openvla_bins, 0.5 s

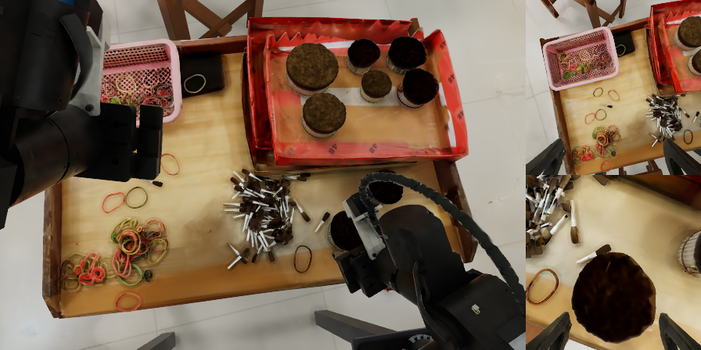R 159 117 615, -26 -11 96, 88 -44 18, 82. L -158 -51 385, 0 -25 97, 99 11 3, 92. Camera 655, 6 -28 -96

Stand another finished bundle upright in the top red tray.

124 126 140 128 128 128 116 128 128 128 128 128 128 254
